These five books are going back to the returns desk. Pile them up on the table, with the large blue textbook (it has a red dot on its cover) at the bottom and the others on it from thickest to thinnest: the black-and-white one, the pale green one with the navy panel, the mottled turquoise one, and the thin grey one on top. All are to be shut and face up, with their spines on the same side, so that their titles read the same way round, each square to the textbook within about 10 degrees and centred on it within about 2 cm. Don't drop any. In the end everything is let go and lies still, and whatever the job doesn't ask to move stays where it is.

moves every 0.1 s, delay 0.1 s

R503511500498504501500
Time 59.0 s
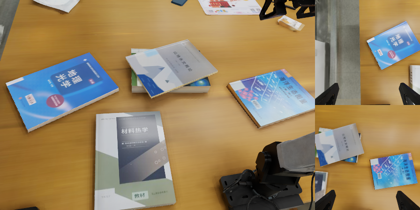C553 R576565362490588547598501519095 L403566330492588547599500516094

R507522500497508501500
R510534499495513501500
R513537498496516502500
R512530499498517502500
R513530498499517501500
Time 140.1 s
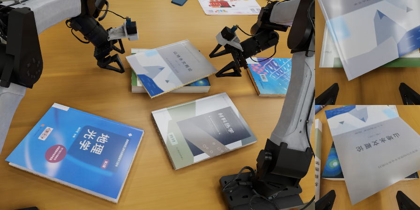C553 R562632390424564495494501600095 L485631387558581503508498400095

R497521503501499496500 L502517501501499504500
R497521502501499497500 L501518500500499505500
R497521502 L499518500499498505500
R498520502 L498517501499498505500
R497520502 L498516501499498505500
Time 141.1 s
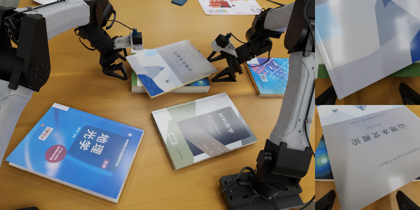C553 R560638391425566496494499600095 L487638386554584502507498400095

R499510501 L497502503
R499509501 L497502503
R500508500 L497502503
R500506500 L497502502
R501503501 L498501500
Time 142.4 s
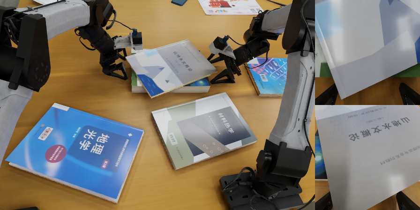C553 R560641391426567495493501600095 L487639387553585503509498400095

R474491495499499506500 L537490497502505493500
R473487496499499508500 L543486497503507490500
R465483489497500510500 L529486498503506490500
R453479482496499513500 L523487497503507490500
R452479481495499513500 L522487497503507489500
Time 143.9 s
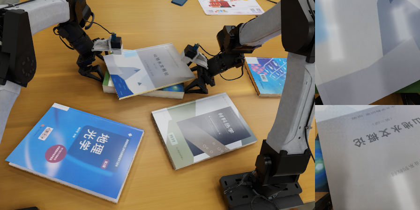C553 R535642379427568502505502600095 L468642385548588497496499400095

R426471475503497515500 L493484482498510503500
R434471480503495515500 L502483483497508501500
R433470480504495516500 L501484482497508501500
R432468481506496516500 L501484481497508501500
R429466480507496516500 L499485479497509501500
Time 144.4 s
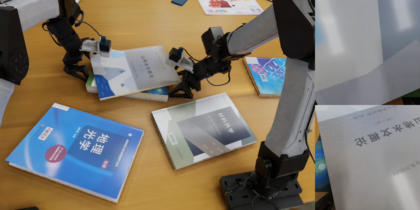C553 R523642373428569507511502599095 L456642384536593496489500401095

R438466485507494516500 L507485479496507498500
R445466489507493516500 L514485480495506497500
R500500500500500500500 L500500500500500500500
R500500500500500500500
R501499500 L504499499
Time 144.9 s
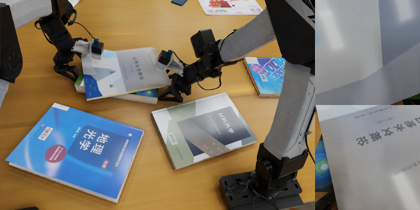C553 R517642371428569508514502599095 L450642383531595496487500401095

R499498501 L505499499
R489488500503497505500 L511495494498501497500
R477478499505495509500 L518491489497503495500
R478478499505495509500 L518491490497503495500
R468470497506493513500 L524488485496504494500
R459462497508492516500 L529485482495505493500
R456460496508491517500 L530484480494505492500
R449459494509492517500 L524485479494506494500
R445458493510493518500 L520485478494506495500
R443457493511493518500 L518485477494507496500
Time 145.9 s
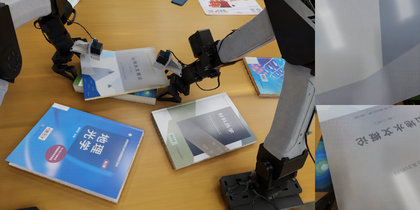C553 R514642369429570509516504599095 L447642383528596496485500401095

R444457494511492518500 L520485476493506495500
R500500500500500500500 L500500500500500500500
R500500500
R501499500 L504499499
R500498500 L504499499
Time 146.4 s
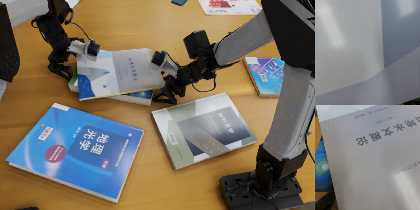C553 R512642368429570510517504598095 L445642383526597496484501401095

R500498500 L504499499
R493487501503496505500 L516495494498501496500
R486476502506493510500 L527491489496501493500
R479466503508490514500 L537487484494502489500
R473458503510488517500 L546484480492502487500
R473457504511488518500 L547483480492502487500
R465456502512489518500 L540484478492503489500
R459455500512490518500 L534484477493504491500
R455455499512491518500 L530485477493504492500
R452454497513491518500 L527485476493505493500
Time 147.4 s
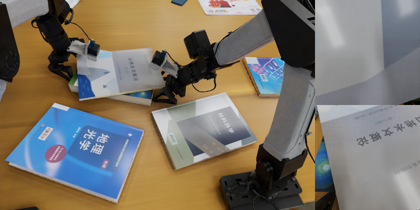C553 R512641368429569509517505598095 L445642383525597496484500401095

R450454497513491518500 L525485475493505493500
R451453499514491518500 L527485476493505493500
R452453500514491518500 L528485476492505493500
R452453501515492519500 L528486476493505493500
R451453502515492519500 L527486476493505493500
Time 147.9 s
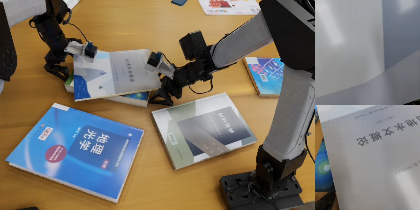C553 R509641366430570510519506598095 L442642383521598496482500402095

R449452502515492519500 L526487475493505493500
R452452504515492519500 L529487476492505492500
R454452505515492519500 L532487477492504491500
R457452506516491519500 L534487477492504491500
R458452507516491519500 L535487477492504490500
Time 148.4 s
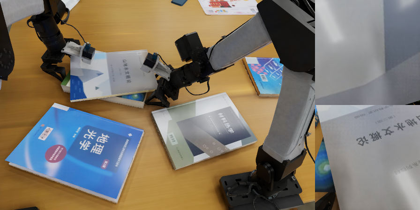C553 R507641365430571510520506598095 L440642382519598497481500402094

R458452507516491519500 L535487477492504490500
R458452507515491519500 L536487477492504490500
R458452507515491519500 L536487477492504490500
R458452507516491519500 L535487477492504490500
R458452507516491519500 L535487477492504490500
R464454508516495517500 L529483482495505494500
R469455510516498515500 L523479487497506497500
R475456511516502513500 L517475492500506500500
R482457514516505511500 L512471497503507503500
R490464513513501509500 L507473499503504500500
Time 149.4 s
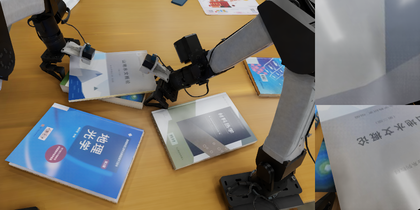C553 R506641363431571514523503597095 L439642382515599497479500402094

R497472511508498508500 L503475501503501497500
R503480509504494505500 L498477503503499494500
R509487505501492503500 L493478505503497493500
R515483506502493503500 L490473505503497494500
R518479505503494503500 L486468505503498495500
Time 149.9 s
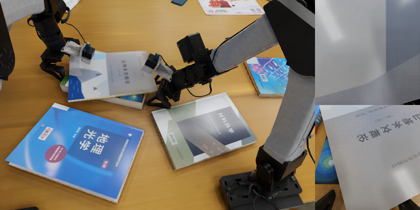C553 R510640363430571511521506598095 L438641383517598497481501402094

R523468505504495504500 L486457504503500497500
R525456506506496505500 L489450500502501497500
R516454505505499503500 L495460497
R506460501502501500500 L499476492498502498500
R501467494497505495500 L500491488495502498500
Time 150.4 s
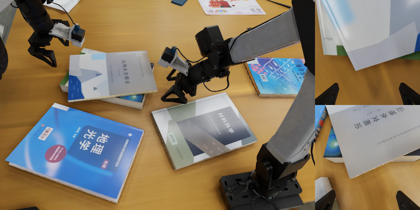C553 R520633364431572510522508597095 L434628386518598504482507402094

R502470489493510491500 L500495490496502498500
R507468487492515488500 L500495494498501498500
R511466488492518487500 L500497496
R515466486493520486500 L500497497
R518467484493521485500 L499497498
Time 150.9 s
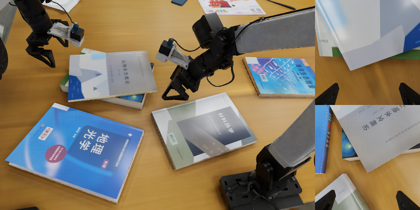C553 R521625356444583507537517591095 L434627384520598500481504402094

R520468480493522485500 L500498500
R521469478494522485500 L500498501
R518475473494523485500 L500498501
R514481468494523486500
R508489465494524487500
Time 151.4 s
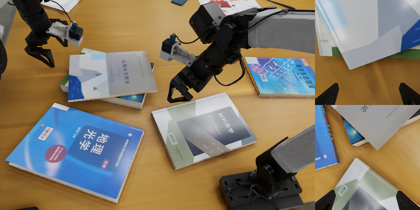C553 R527617343464593506559518578095 L434627384520598500481504402094

R505494464495525488500
R504496475498521492500
R504502475499521493500
R503506474499522494500
R500507473500520495500
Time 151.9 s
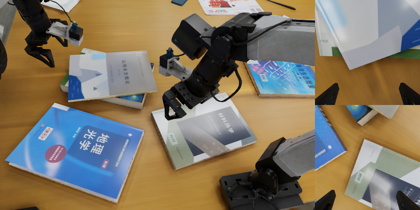C553 R526619328480598504577513563095 L434627384520598500481504402094

R501507472502521495500
R502507472504523496500
R502506475505522497500
R504507475506523498500
R506507477508525498500
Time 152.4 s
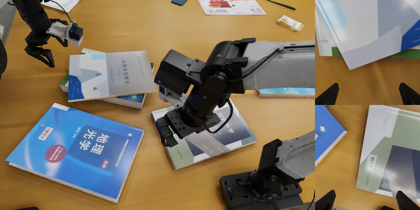C553 R527625313491600504588506547095 L434627384520598500481504402094

R507506479508523499500
R507504485509522501500
R507503490509521503500
R507502493510518503500
R505501495509516504500
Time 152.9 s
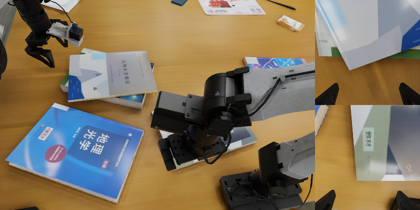C553 R531629301499599510596498529095 L434627384520598500481504402094

R502499498508513504500
R501498501507511504500
R500497502507509505500
R501498502507508504500
R502499501507507504500
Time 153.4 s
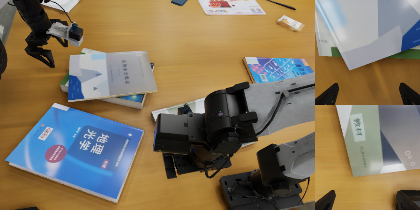C553 R533631298501599515598496519095 L434627384520598500481504402094

R502498501507507505500
R501498503507506505500
R499496505506505505500
R497495507505504505500
R496495507504502504500
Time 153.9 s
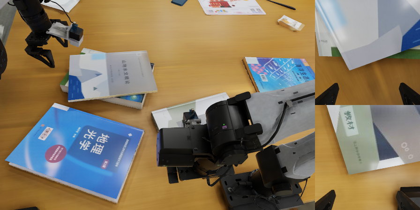C553 R534632296502598517599496513095 L434627384520598500481504402094

R496495507504501504500
R496495507504501504500
R497496506504501504500
R498497504503500503500
R499499502
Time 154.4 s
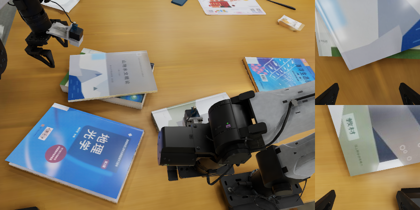C553 R533631298499598521599499512095 L434627384520598500481504402094

hold
hold
hold
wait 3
R499509500499500500500
R498516500
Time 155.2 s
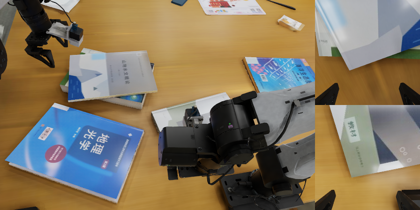C553 R533631298498598522599499512095 L434627384520598500481504402094

R498520499498501499500
R496519499
R495513499
R496510501
R498509502
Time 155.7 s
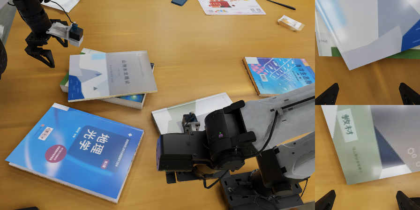C553 R533637298498598522599499512095 L434627384520598500481504402094

R500510503
R502511503
R502510503
R501509503
R500507501
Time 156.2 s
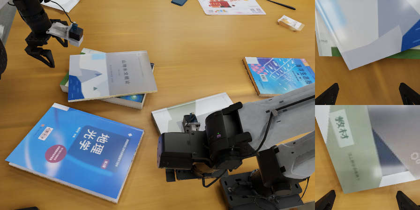C553 R534640300498598522599500510095 L434627384520598500481504402094

R499505500
R500503499
R501503499
R501503499
R501503499
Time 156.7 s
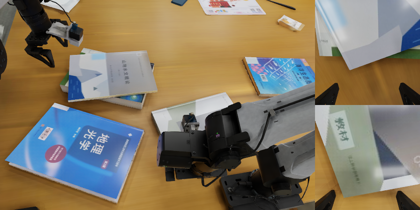C553 R533640300498598522599500511095 L434627384520598500481504402094

R501502498
R501501498
hold
hold
hold
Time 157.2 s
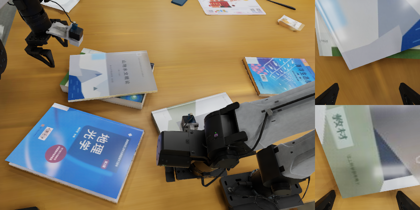C553 R534641300499598520599499512095 L434627384520598500481504402094

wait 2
R503500507
R506499514
R507500515
R505499511
R501497517503499502500
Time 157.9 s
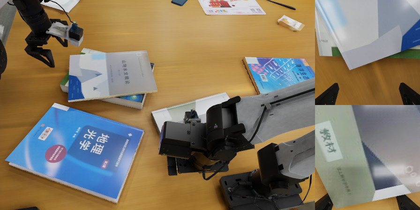C553 R536641304500598519600498510095 L434627384520598500481504402094

R501496527506501501500
R499495540507503501500
R497495549508504501500
R495494555508504501500
R493494557508503501500
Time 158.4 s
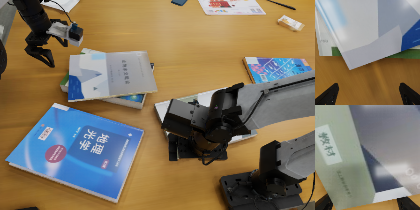C553 R537642314501598518600499502095 L434627384520598500481504402094

R491493546508500501500
R489492547509500502500
R488491551509500502500
R488491549509501503500
R487491553510501503500
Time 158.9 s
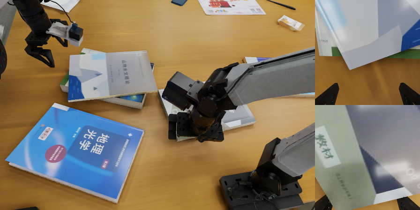C553 R538642328504599516600497496095 L434627384520598500481504402094

R488491555510502503500
R487491551510501503500
R487490556511502503500
R488490558511502503500
R488490554510502503500
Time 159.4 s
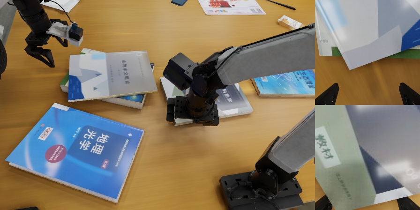C553 R537642340505599516600497491095 L434627384520598500481504402094

R489490558511503503500
R490490559511503502500
R490490553510502502500
R490490558511503502500
R491489560510503502500
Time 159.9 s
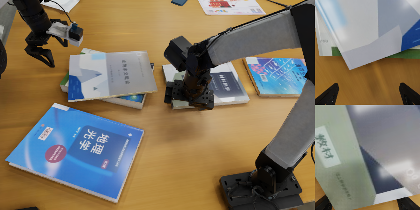C553 R536642354505598517599498485095 L434627384520598500481504402094

R492489554510503502500
R493490558510503502500
R494490558510503502500
R494490552509503501500
R495489556510503502500
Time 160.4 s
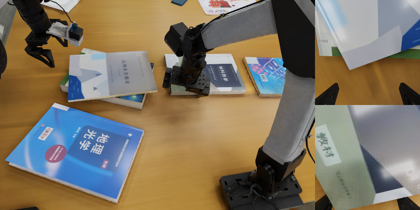C553 R536642369505598517598498479095 L434627384520598500481504402094

R496490558509504501500
R496490552509503501500
R496490556509504501500
R498490556509504500500
R497491551508503500500
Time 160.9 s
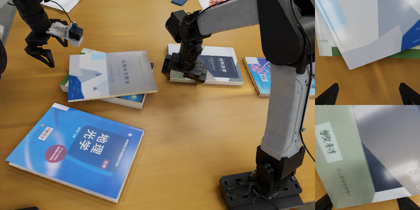C553 R535642383506598517596499473095 L434627384520598500481504402094

R499491555509504500500
R500490556508505500500
R500491546508504500500
R501492540507504500500
R502493532506503499500
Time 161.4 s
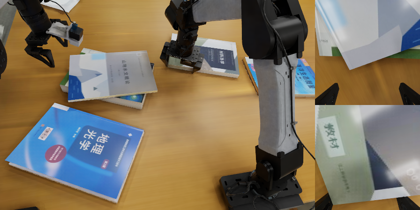C553 R535641396506598518595500469095 L434627384520598500481504402094

R501495527505503499500
R502495522506502500500
R498495510504502500500
R495497503502502500500
R493499498501502500500
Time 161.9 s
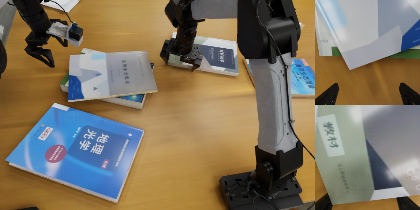C553 R535642398507598517595499468095 L434627384520598500481504402094

R494499498
R493497498
R490495496
R491495496
R492488497
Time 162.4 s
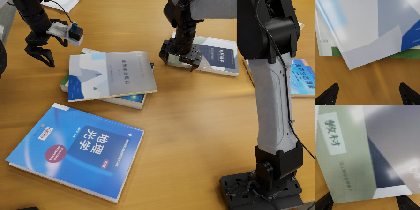C553 R533642397507598517594499467095 L434627384520598500481504402094

R495481498
R497480500
R496480503503501500500
R494481505505501501500
R494482506505501501500
